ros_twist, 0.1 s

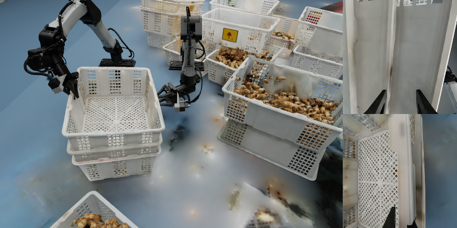R 478 -258 320, 38 41 -83, 24 -91 -34, 13. L 399 77 249, 53 -84 -8, 8 -4 100, 42. Camera 1200 188 911, -73 -4 -68, -6 100 0

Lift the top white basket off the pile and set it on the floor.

right_twist: {linear: {x: 0.001, y: -0.005, z: 0.000}, angular: {x: 0.00, y: 0.00, z: -0.05}}
right_gripper: {position: 0.000}
left_twist: {linear: {x: 0.001, y: 0.000, z: 0.022}, angular: {x: 0.00, y: 0.00, z: 0.00}}
left_gripper: {position: 0.051}
